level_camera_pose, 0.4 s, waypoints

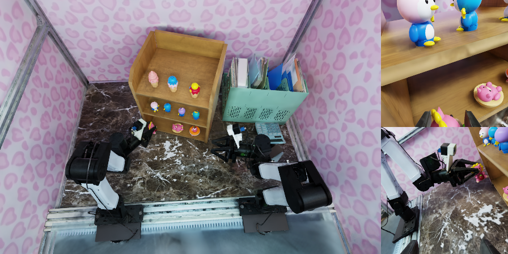R 92 796 336, -99 2 15, 14 49 86, 57. L -192 855 465, 62 11 77, 77 9 -63, 32. Camera 972, -1 88 47, 100 1 0
R523699334401502515514549586057 L452714366562511577577509437032

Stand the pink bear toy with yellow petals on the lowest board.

R523699334401502516515549586058 L460719377561510578577514438000
